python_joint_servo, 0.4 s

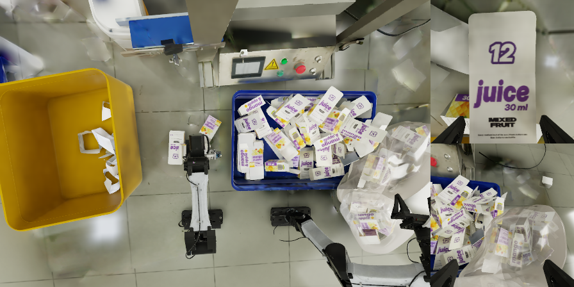R joints -66 89 123 -88 -37 -55, 218 -459 415, 75 -18 -64, -6 -98 20, 95. L joints 2 103 71 -55 -12 93, 328 269 69, 4 21 -98, -100 2 -4, 84. Camera 476 221 1063, -11 -6 -99, 0 -100 6
right.servo_j([-1.158, 1.555, 2.150, -1.542, -0.654, -0.967])
right.gripper.move(0.095)
left.servo_j([0.039, 1.802, 1.232, -0.953, -0.205, 1.628])
left.gripper.move(0.084)

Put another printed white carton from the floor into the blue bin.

left.servo_j([0.039, 1.803, 1.232, -0.950, -0.205, 1.629])
left.gripper.move(0.065)
